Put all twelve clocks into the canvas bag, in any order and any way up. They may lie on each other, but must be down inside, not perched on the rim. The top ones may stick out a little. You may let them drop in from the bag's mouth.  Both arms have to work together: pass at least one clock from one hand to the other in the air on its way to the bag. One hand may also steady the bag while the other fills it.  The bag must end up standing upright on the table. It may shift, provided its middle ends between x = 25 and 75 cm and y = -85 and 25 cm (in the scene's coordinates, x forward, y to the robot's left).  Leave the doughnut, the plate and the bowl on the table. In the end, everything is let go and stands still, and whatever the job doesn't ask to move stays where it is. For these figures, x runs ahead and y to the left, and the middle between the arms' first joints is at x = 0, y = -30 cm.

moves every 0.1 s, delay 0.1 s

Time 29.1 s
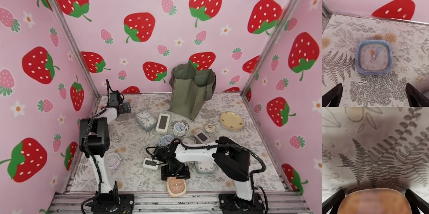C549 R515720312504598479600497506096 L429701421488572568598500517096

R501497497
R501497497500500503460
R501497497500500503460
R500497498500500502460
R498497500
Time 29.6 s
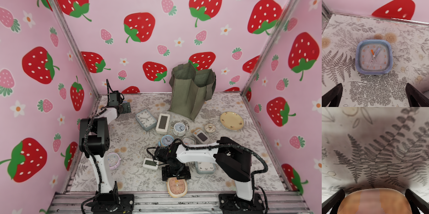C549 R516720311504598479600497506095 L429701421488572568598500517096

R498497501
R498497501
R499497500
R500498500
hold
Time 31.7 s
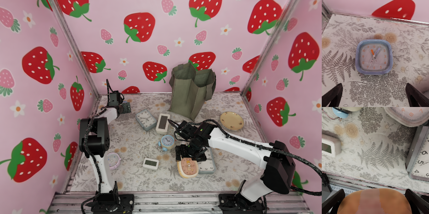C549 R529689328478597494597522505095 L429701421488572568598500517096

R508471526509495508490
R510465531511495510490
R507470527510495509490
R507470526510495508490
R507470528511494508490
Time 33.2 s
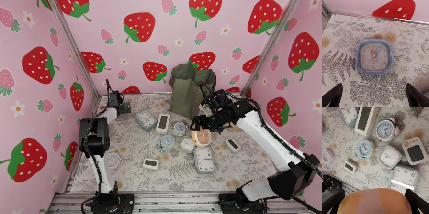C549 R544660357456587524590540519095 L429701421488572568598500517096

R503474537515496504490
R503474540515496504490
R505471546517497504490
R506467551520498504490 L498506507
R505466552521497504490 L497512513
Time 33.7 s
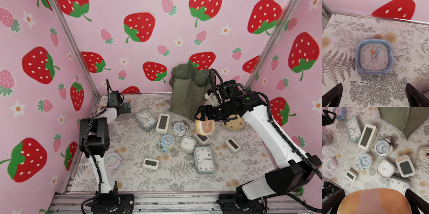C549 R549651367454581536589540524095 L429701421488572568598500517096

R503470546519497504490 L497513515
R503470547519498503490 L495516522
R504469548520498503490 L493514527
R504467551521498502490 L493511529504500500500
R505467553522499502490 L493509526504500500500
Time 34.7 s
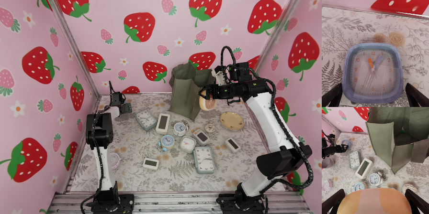C549 R555635394453565560588533534095 L427714431488574566598500518096

R506469552522500499490 L494509522503501500500
R507468553522501498490 L494508521503500500500
R508468554523502497490 L494507521503500500500
R508469554523502497490 L496505515
R509470554523503496490 L497503511
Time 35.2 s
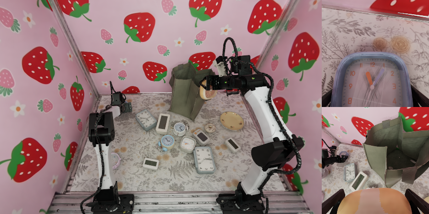C549 R556629406454556569589527538095 L426718436488574567598500518096

R510471555523504496490 L497501508
R510471555523505495490 L497499508
R510472555523505495490 L497499508503500501460
R510473556523505495490 L497499507502500501460
R511476556522505494490 L498499505502500501460
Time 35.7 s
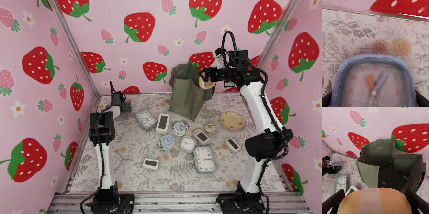C549 R558625421457547578590518539095 L426718437488573567598500518091

R511478556522506494490 L498500504501500500460
R510483555521506494490 L503490501503502500460
R509487553521506494490 L508480500504503499490
R508491547519505495490 L519469497508506498490
R507494541518505496490 L528459495512508497490
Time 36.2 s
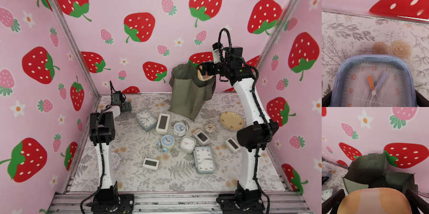C549 R558626436462539584592508538095 L426718438489572569599499516091

R506494537517504496490 L535448494515510497490
R506489530516504497490 L530449500514508498490
R505495528514503497490 L534443504517510498490
R504501526512503498490 L535442503519511497490
R503506526511503498490 L539442498519512497490
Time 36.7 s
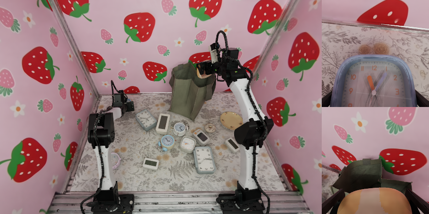C549 R559628442464534587593504537095 L435710435498565576600495507091

R504503523510503498490 L532449499516509497490
R504495520511503498490 L535446501518510497490
R504489517511503499490 L536444499519511497490
R504490516511502499490 L540443496520512497490
R505491515510502499490 L544439495522514497490
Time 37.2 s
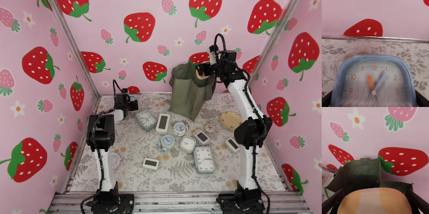C549 R559631444465533588593504536095 L445701434509555583600491495091

R505491515509502499490 L546435496523515497490
R503489513509502499490 L544435496523515496490
R503490511508502499514 L544435495523514496490
R502488507507501500500 L544436493523514497490
R502486503506501500500 L544437491522515497490
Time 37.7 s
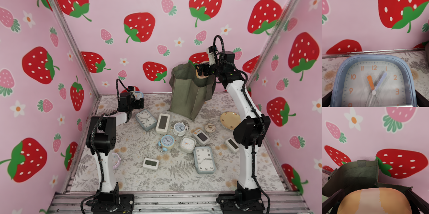C549 R559631447467529590594500535095 L460689433524538590597490478091

R501490501503500500500 L545436490522515497490
R501498499 L544435489522515497490
R501503498 L543436488522515497490
R501511499496500500500 L544437487522516498490
R501513499495500500500 L544437486522516498490
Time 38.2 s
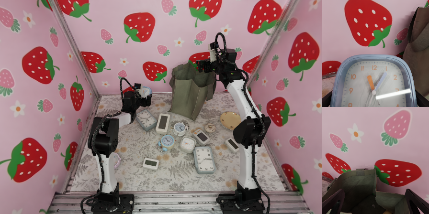C549 R559626448467523592594498535095 L474677432539521589592493461091

R500513499495500500500 L543436486522515498490
R498514493494500500500 L544433486523516497490
R496514488494500499500 L544429487524516497490
R495511482494500499500 L543429488524516497490
R494493475497500499500 L543432488523516498490
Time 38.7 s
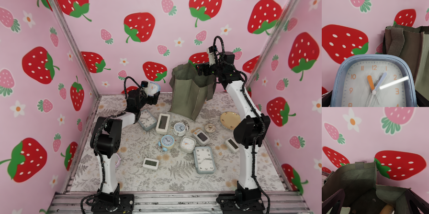C549 R560637447468533589594500534095 L488664430555505584584500445091

R495477469500500500500 L543440487522517498490
R492471469501500500500 L541450488519516499490
R490478467498500499500 L542457488518517500490
R490487468494500498500 L543460488518518500490
R492495472492500498500 L537463488517516500490
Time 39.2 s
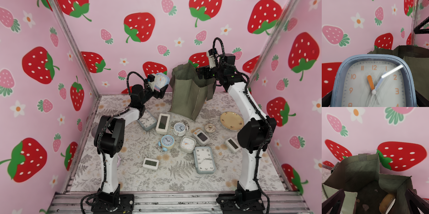C549 R558634438469537587594500534095 L502649429569488571572512432091

R492500469489500497500 L538462486519517500490
R493499467487500496500 L538462485520518501490
R493492470490500497500 L531467487517514500490
R493486469492499497500 L530471486517515500490
R493491470491499496500 L527475486516514500490
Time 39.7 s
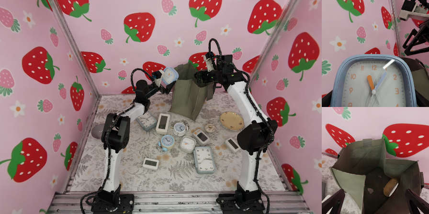C549 R556638431470551581594501534095 L513640428581477554559526424091

R494495470491500496500 L526476488516514500490
R493493473493500497500 L524479487515513501490
R494496476494500497500 L522481486514512501490
R495493479495500498500 L519482487513510500490
R496488481 L517485487511509500490
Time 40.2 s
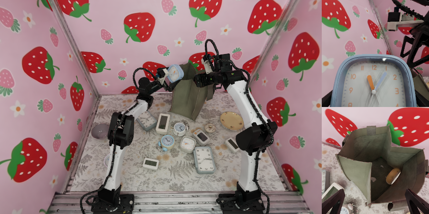C549 R554641424473562573594501534095 L520636427588470538548540422091

R496486484499500499500 L516487489509507500490
R497488487 L515488489508507500490
R497487488 L515487490508507500490
R497486491 L515488490508507500490
R497487492 L512490492505505500490
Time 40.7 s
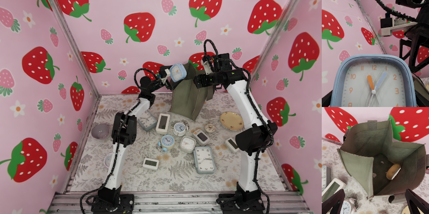C549 R554641421474565572594500534095 L523633426590467527541549423091

R496487493 L509493492503503500490
R496486493503499501500 L508494493
R497486493503499502500 L507493493
R498486494503500502500 L507493494
R500491497 L507493494
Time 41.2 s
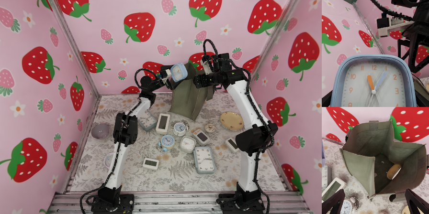C549 R554637420474563573594500534095 L524633426591467525540551423091

L506493495
R499506503 L503493496
R499507503 L500494498
R498505503 L498494500
R499503503 L497494500
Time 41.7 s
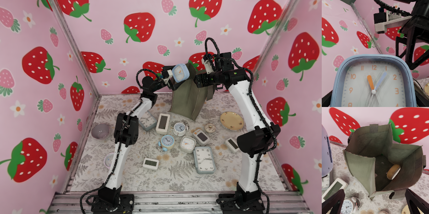C549 R554637419474563573594500534095 L526633424591467524539551423091

R499501503 L497494500
R499502502 L497494500
R499502502 L498495500
R499503501 L498495500
R500503501 L498495500
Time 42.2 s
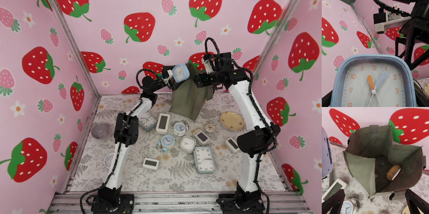C549 R554636419473562574594500534095 L526633424591467524539551423091

R500503501 L498495499
R500502501 L499495499
R500502501 L499495499
L499495499
L499495498
L500496498
L500497499
hold
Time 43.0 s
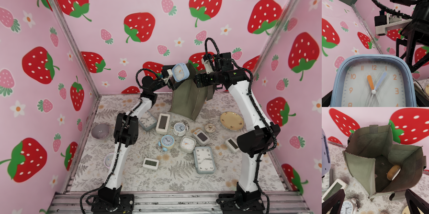C549 R553637420473562574594500534095 L526631424591466524539551424091

L500503501
L501503501
L501503501
R500498499 L500503501
L500502501
L500502501
L501503500
L501502501
L500502501
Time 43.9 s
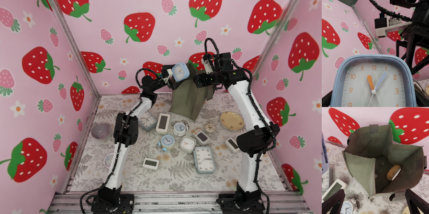C549 R553637420473562574594500534095 L526631424591466524539551423091

L500502501
L500502501
R497497495501498503500 L501502500
R494494491503497507500
R488490483506495513500
R483479476511493518500
R476466476516491523500 L500502501
R471459480520490526500
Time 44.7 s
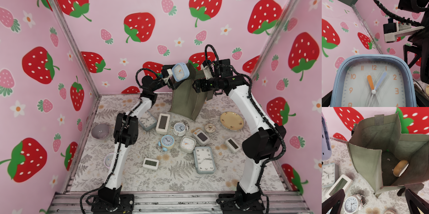C549 R551642413464560571592511537095 L526631424591466524539551423091

R469459489520488526500
R470463495518487525500 L500502501
R474464501516489521500
R477465502514490517500
R480466502512491514500
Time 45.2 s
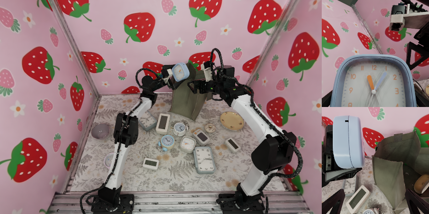C549 R541635412444537574583526550095 L526631424591466524539551423091

R481472503511491513500
R478482509508493510500
R475491516506494507500
R473498522503496505500 L500502500
R475499522503497503500 L500502500
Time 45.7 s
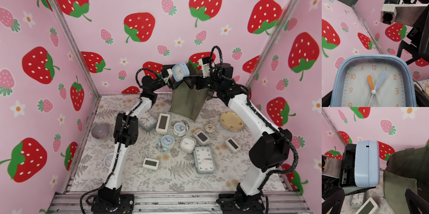C549 R533631416436526572576530557095 L526631424591466524539551424091

R484495515503499503500 L500502500
R488493512504500502500 L500503501
R490493512504500502500 L500503501
R490493514504500502500 L501502500
R491497513503501502500 L501502500
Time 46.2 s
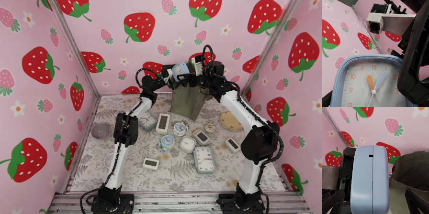C549 R526631422433525570574531560095 L526631424591466524539551424091

R493498511 L501502500
R494497510 L500502501
R495495510503501501500 L500502501
R495496510 L500502501
R495498509 L500502500
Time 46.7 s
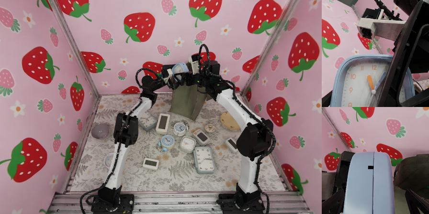C549 R524632424433524570574531560095 L526631424591466524539551424091

R496499508 L500502500
R498499505 L500502500
R500499504 L500502500
R501499503501502500460 L500502500
R501499502501502500460 L500502500
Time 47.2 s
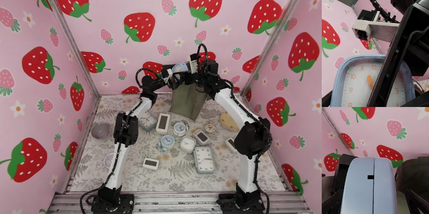C549 R523632426433523570574531560078 L526631424591466524539551424091

R500499502501501500460 L500502500
R500499502501501501460 L500502500
R500499502501501501460
R502498503501501501462
R502499502501501501462
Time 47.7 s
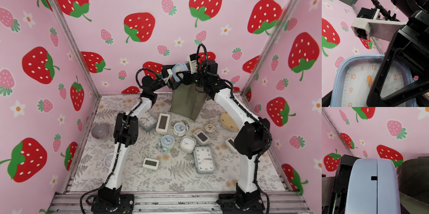C549 R522632426433523571574530560039 L526632424591466524539551423091

R502499502501501501462
R501498502
R501498502
R501499502
R501498501
R500498501
R500498501
R501498501
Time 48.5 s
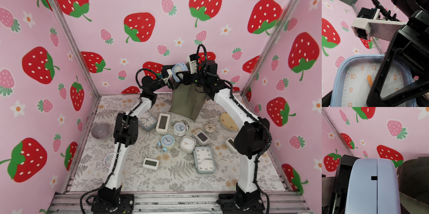C549 R522632426433523571574530560039 L526632424591466524540551424091

R501498501
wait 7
L501499500500501500514
L501499500500501500505
L501499500500501500505
hold
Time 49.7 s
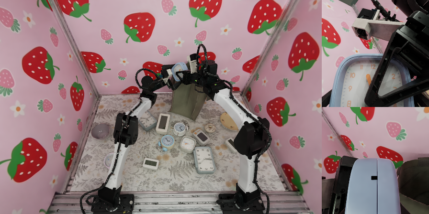C549 R522631426434521572574532559039 L525631424591465524540551424095

R500502498
R499503498500499497490 L501502500
R499503497499498497490 L501504501
R499503497499498497490 L501506502
R499503497499498498490 L495508500
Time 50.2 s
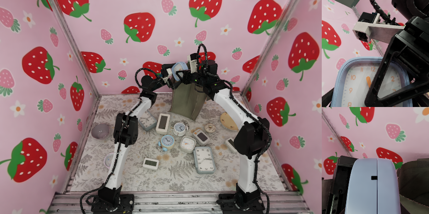C549 R522631427434521572574531559039 L525630424591465523539552424095

R499502497 L488511499
R499501498 L478514496
R499498499 L470515493
R503488508505501500490 L466507487496498500500
R507482517509503499490 L467497480496498500500
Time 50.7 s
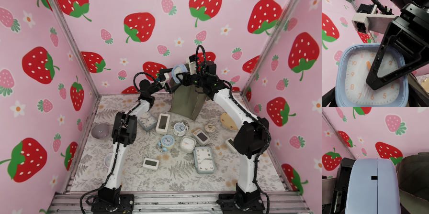C549 R522634426434525571575531559039 L519641424592469526538547421095

R511482528513505499490 L470489473494495499500
R514490534514506499490 L471484470492494499500
R515500538516508499490 L470487470489491499500
R514504540519510499490 L469492475487489500500
R514503540520512497490 L468500478484487500500
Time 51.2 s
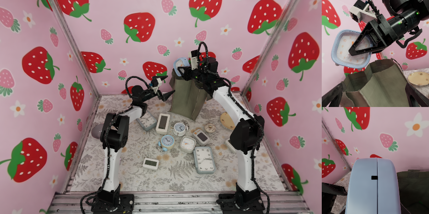C549 R526630438438513578578520559039 L510644413591476535541535416095

R515502539520515496490 L469505480481486501500
R517503538517518492490 L469509481479485501500
R520502537515520490490 L470510481479485502500
R521502535512522488490 L469512480479485502500
R520506534509522487490 L469515480478485503500
